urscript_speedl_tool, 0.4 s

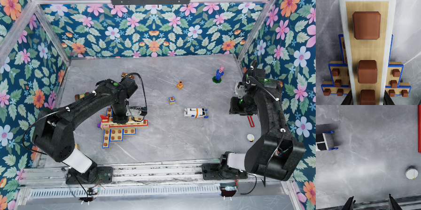R 360 706 386, 1 99 14, 99 1 -14, 43. L -158 759 373, -2 100 -1, 5 -1 -100, 32. Camera 877, 1 86 51, 100 -1 0

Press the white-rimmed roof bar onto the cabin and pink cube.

speedl(in_tool([0.000, 0.000, 0.000, 0.00, 0.00, 0.00]), a=5) # right
rq_move(143) # right
speedl(in_tool([-0.016, -0.007, 0.027, -0.03, -0.03, -0.02]), a=5) # left
rq_move(255) # left
